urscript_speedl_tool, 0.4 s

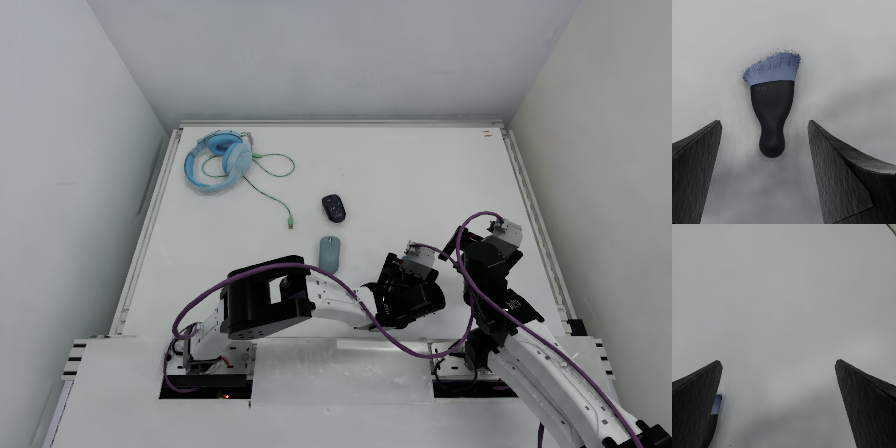R 323 742 345, 31 40 86, 91 13 -39, 92. L 177 805 309, 35 45 82, 92 1 -40, 67. Camera 856, 0 87 49, 100 0 0

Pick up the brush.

speedl(in_tool([0.000, 0.000, 0.000, 0.00, 0.00, 0.00]), a=5) # right
rq_move(0) # right
speedl(in_tool([-0.028, 0.009, 0.010, 0.01, 0.00, 0.00]), a=5) # left
rq_move(72) # left
